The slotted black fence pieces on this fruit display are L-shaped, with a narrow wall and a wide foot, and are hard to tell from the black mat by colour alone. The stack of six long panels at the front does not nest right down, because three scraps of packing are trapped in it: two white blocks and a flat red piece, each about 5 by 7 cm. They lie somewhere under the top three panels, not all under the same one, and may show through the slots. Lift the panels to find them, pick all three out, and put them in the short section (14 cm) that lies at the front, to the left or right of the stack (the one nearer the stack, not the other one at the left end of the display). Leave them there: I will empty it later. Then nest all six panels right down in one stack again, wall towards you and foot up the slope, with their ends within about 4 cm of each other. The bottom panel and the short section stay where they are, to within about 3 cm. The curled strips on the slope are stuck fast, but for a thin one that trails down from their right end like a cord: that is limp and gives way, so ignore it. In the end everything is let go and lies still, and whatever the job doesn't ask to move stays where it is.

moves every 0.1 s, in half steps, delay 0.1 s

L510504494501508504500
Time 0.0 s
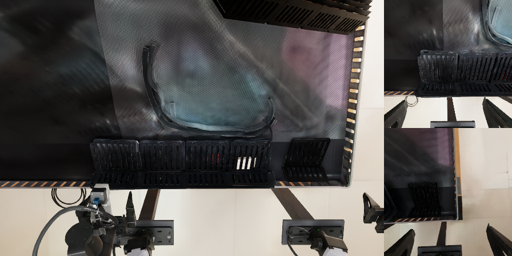C600 R632706170501589546600500499092 L454704171501587548600498501092

L519510491501516511500
L544520477502536523486
L563522466507554535486
L575528454508568546482
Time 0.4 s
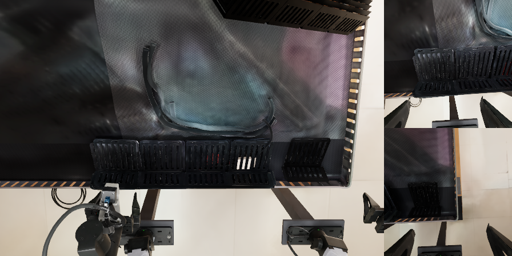C600 R632706170501589546600500499092 L459708169503588547599502490082

L576532450508574552488
L574536452507576556483
L570538457509574558488
L569538459511572557483
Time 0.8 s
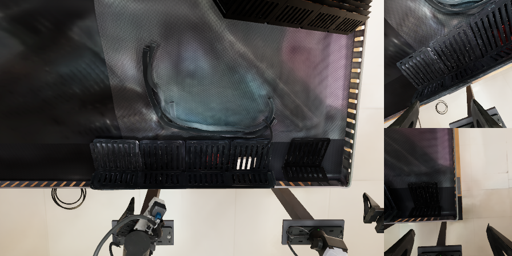C600 R632706170501589546600500499092 L476714160503588548583525450059

L569536461511572557488
L566534462514570556483
L568534465514570554488
L559530473516560548486
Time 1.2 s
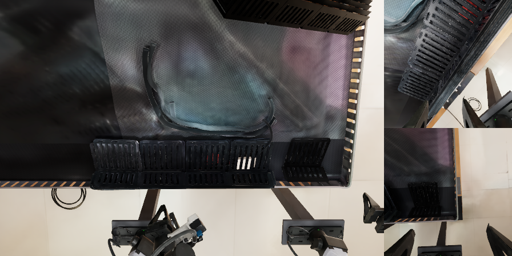C600 R632706170501589546600500499092 L490722151502587549543544421037

L553528481515554544491
L538546504511540534492
L530566521509530527500
L511578534507520521500
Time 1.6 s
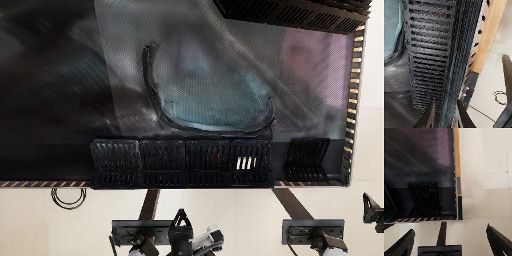C600 R632706170501589546600500499092 L500730148500585553510553416024

L500578537505514514500
L493560533503508511500
L489546524499506510500
L494524513498506506500
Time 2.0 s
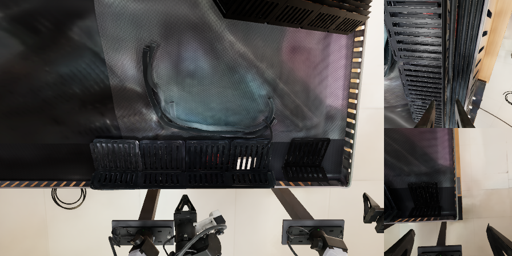C600 R632706170501589546600500499092 L502742153499583555503555417023

L498512506
L502504501
L502504501
L502504501
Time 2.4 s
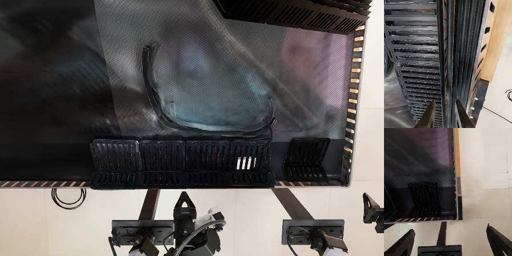C600 R632706170501589546600500499092 L501744154498583555500555417023

L502504501
hold
hold
hold
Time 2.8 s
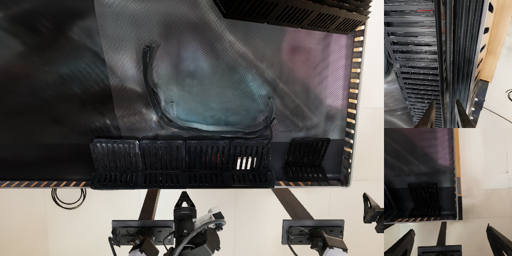C600 R632706170501589546600500499092 L501744154498584555500555416023

hold
L495504509
L489508518
L488516520
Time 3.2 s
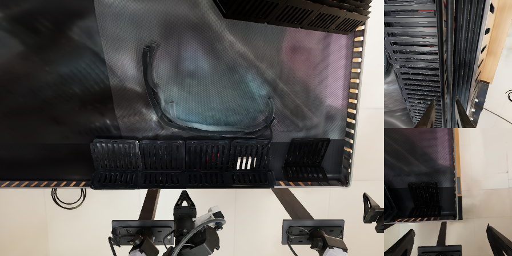C600 R632706170501589546600500499092 L501744155499583555500555417023

L493522517
L498526514
L500528515
L501528513
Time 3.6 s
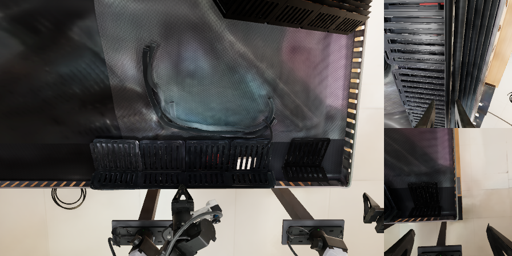C600 R632706170501589546600500499092 L500747159499583556501556417023

L499528512
L499524510
L499524510
L500524508
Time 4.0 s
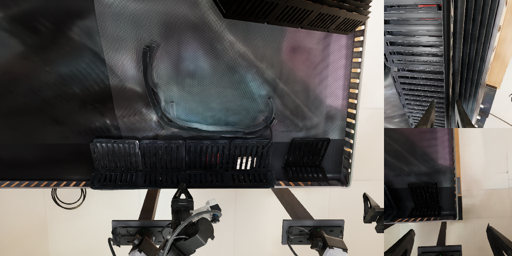C600 R632706170501589546600500499092 L500748159501583556500556417023

L498522508
L497522510
L499522510
L500522508
L500522508
L500522508
L500522508
L500522508
L500522508
L500522508
L499514502
L500504494
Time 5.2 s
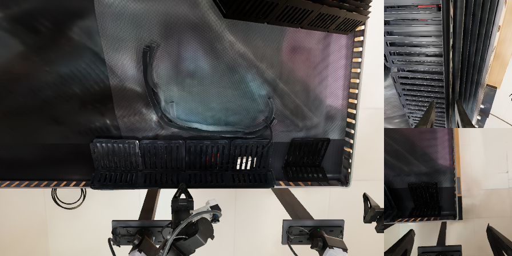C600 R632706170501589546600500499092 L500748159501583556499556417023

L501504496499496502477
L501504496499496502477
L499502502501496502493
L499502502501496504493
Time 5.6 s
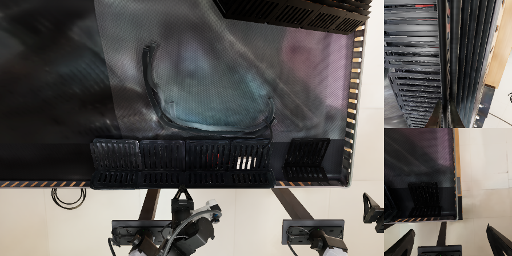C600 R632706170501589546600500499092 L500748159501584555500555416008

L499502502501496504493
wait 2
L500488508505496504493
L498474514508496502493
L499464518510496503493
L500456523513496504493
L502458523513498504493
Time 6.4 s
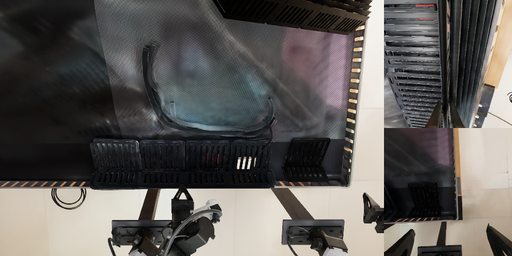C600 R632706170501589546600500499092 L500748159500584554500554416008

L500460521514498502493
L500460521514498502493
L500462521514498502493
L500462521514498502493
L500462521514498502493
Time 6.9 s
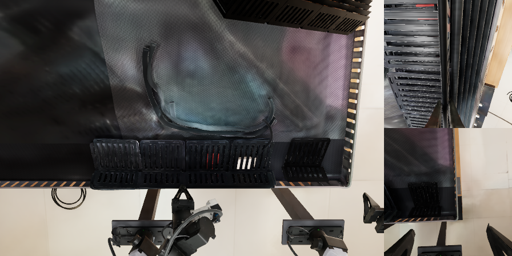C600 R632706170501589546600500499092 L500748159500584554499554416008

L499466518512496501493
L498476514510496501493
L498486508506496500493
L499494502
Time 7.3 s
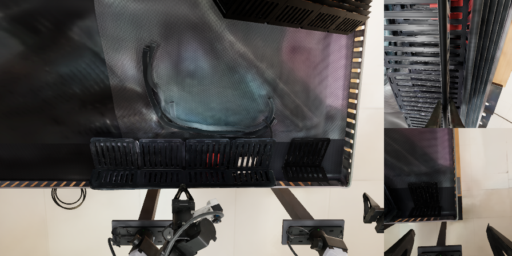C600 R632706170501589546600500499092 L500744161498581558499558419008

hold
hold
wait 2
L499484504
L498468508
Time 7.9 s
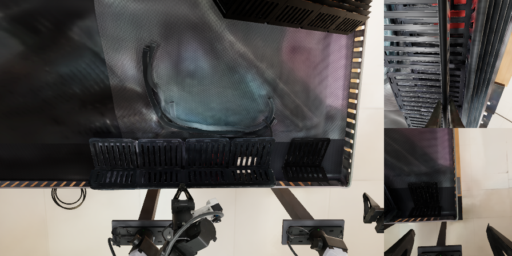C600 R632706170501589546600500499092 L499743162498581559499559419008

L494432521
L488406536
R485508500 L471402560
R469514498 L458414578496508499493
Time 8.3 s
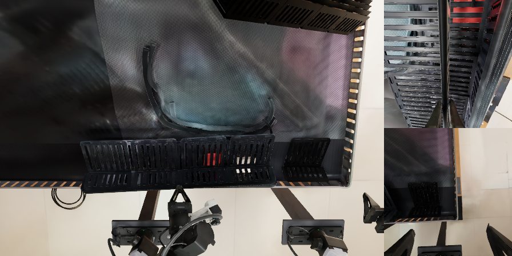C600 R632706170501589546600500499092 L497730166496580560503560420008

R431534495498502501500 L441430592493512502493
R401546491498504499500 L439440599491518504493
R379556487498508501493 L443442602489522501493
R377564487498514501493 L446440603490524497493
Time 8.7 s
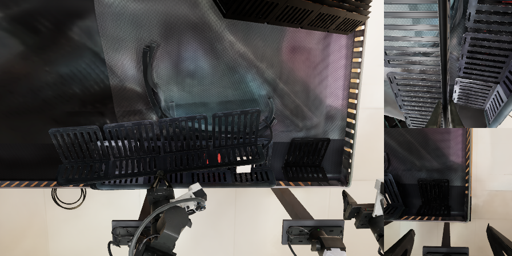C600 R618713170497590544600500506090 L483715183492580560508560421008

R375566488496520501493 L460448591493524496493
R376568491498522499500 L472456579495524495493
R376570497498524499494 L489472553496522493493
R376576497496524499500 L502484538498520491493
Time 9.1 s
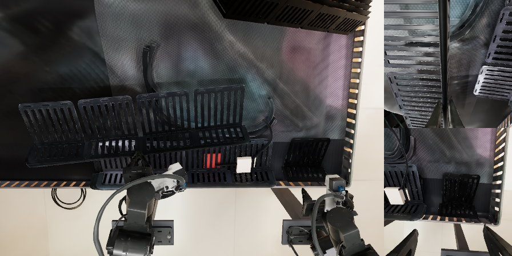C600 R593724168496591541600500509082 L472705198491581557505558419008

R376574497498522499495 L514496518498518491493
R372572498498520499500 L518502509498516491493
R378572497498518499495 L518506503496514493493
R379566504499516502500 L518508503496512493493
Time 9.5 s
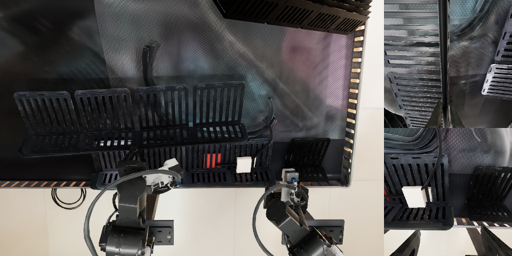C600 R570738166499593536600498507076 L471703202493581558502558419008

R400556518507514506500 L516508502498510491493
R422556526509514507500 L515508504498510491493
R456544525507512504500 L514508502498508493493
R472532519506508502500 L512508501497506495493
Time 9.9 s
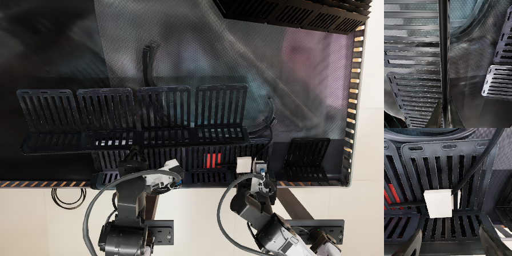C600 R554751168500594535600499503073 L471703202496582557501557418008

R487512511506506500500 L508506502
R494504507 L504506501
R496500505
R496498505
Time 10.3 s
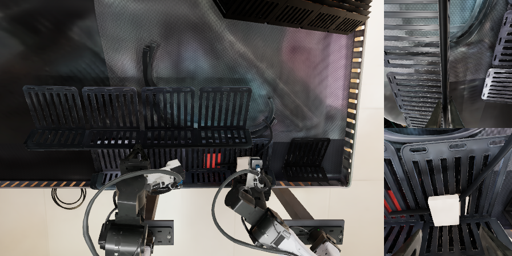C600 R552754169500593536600500500073 L473704202499582557500557418008

R497498503
R495498503
R495498503
R497498503
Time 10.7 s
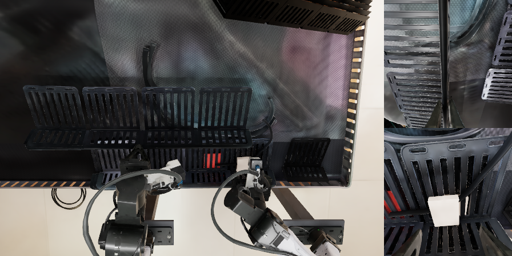C600 R552754169501593537600499500073 L473704202499582557500557418008

R497496503
R497496503
R498496501
R498496501
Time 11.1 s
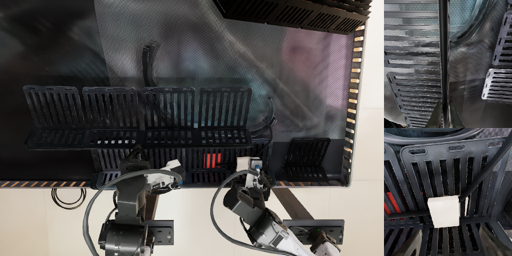C600 R552754169502593538600499499073 L473704202499582557500557418008

R498496501
R495510505500494500500
R493526509499492498500
R499538512497492495500
R507548512496492493500
R509544511495494495500
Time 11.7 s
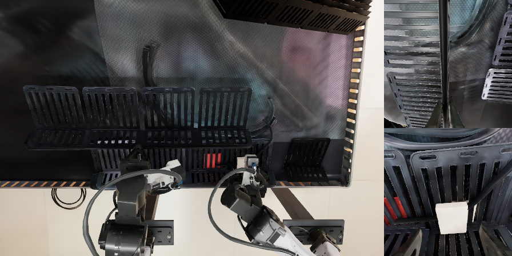C600 R548756172499592540600501501073 L473704202499582557500557418008

R511542505494494492500
R515534500492496492500
R519528497492498492500
R519520497493498494500
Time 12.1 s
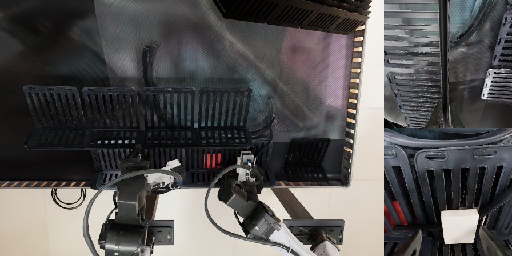C600 R547760173499592540600500503073 L473704202499583556500556417008

R519516499495500496500
R519516499495500496500
R519516497495500496500
R516514496495498496500
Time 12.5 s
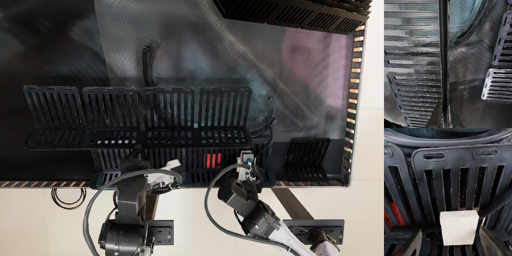C600 R548761173499592539600499503073 L473704202499583556500556417008

R509508496
R503504497
hold
hold
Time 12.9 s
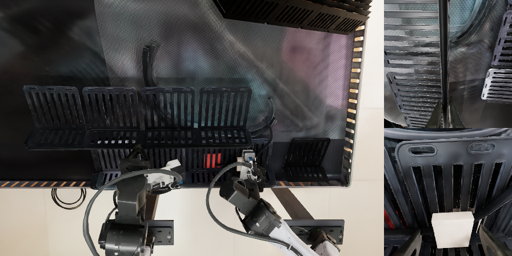C600 R549762173501593538600498504073 L473704202499583556500556417008

hold
hold
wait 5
R500496500500502500460
R500498500500502500460
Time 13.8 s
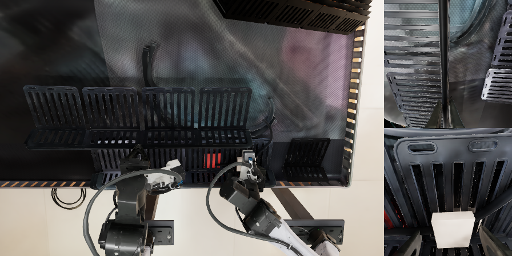C600 R549762173500593537600498504063 L473704202499583556500556417008

R500496500500500500460
R500496500500500500461
R499496502500500500461
R499496502500500500461
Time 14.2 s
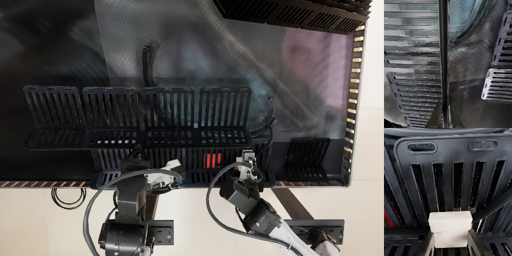C600 R549762173500593537600498504040 L473704202499583556500556417008

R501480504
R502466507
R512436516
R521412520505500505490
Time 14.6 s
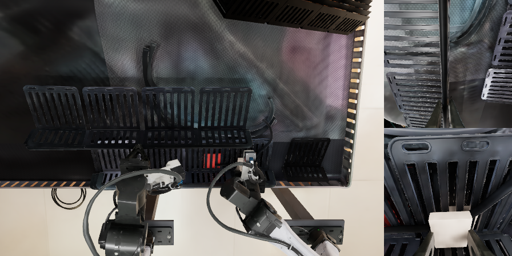C600 R551761172503594535600495504040 L473704202499583556500556417008

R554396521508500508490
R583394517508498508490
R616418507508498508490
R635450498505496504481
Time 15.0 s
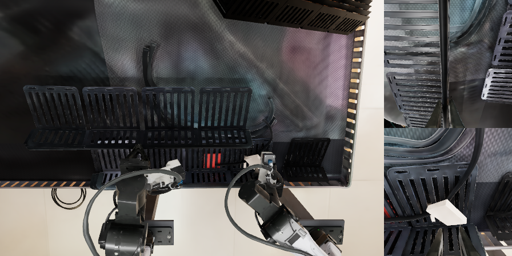C600 R563746175502593537600498501009 L473704202499583556500556417008

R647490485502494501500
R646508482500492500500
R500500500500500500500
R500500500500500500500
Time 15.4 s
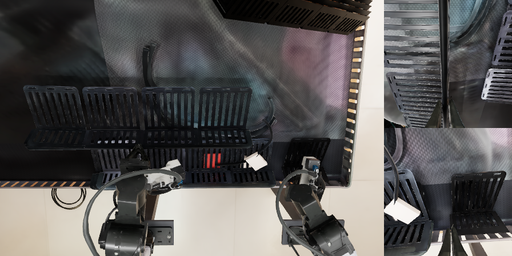C600 R587742174502592539600500496000 L473704202499583556500556417008

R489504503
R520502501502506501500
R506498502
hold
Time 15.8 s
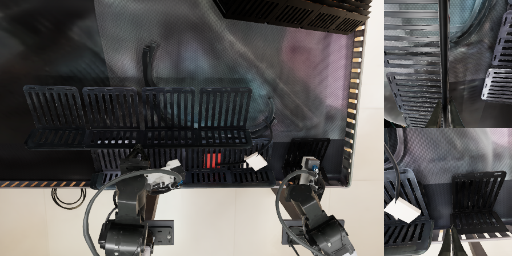C600 R586742173501592538600500497000 L473704202499583556500556417008

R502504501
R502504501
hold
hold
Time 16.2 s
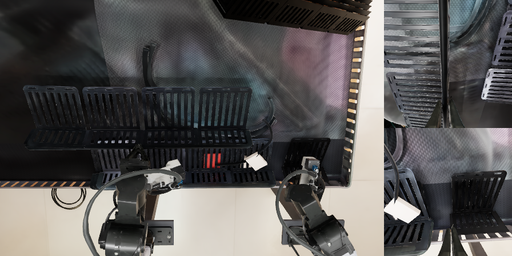C600 R586742173501592538600500497000 L473704202499583556500556417008

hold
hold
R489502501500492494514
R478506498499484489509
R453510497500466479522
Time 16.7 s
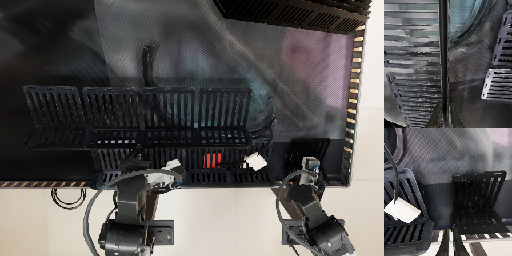C600 R586742173501592539600500497007 L473704202499583556500556417008

R431516495498450468516
R416518497498438462528
R415512501501436459519
R420508503501438461525
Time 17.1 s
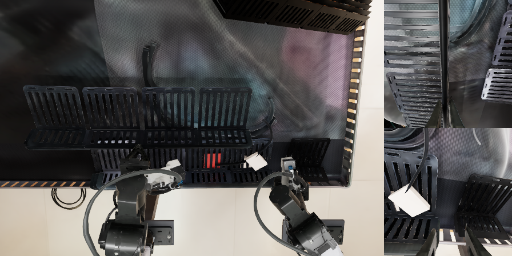C600 R576746172505593537597487521039 L473704202499583556500556417008

R423508501502440461517
R432516506502452469514
R438526508503462476506
R451530511502476484500
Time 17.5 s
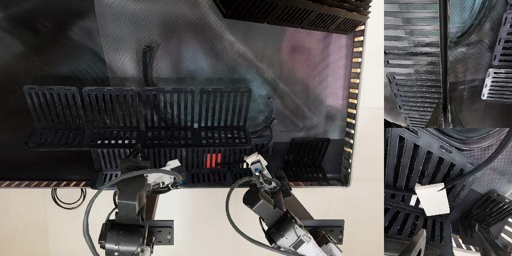C600 R565749172509592538584472547064 L473704202499583556500556417008

R457528513503486490500
R468514510504492495500
R475504508503494497500
R478498506502494499500
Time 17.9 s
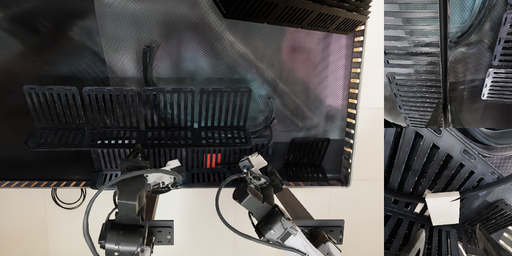C600 R562754173512592538579468552065 L473704202499583556500556417008

R478498506502494499500
R480498505502494499500
R480498505
R485500502
R491500502
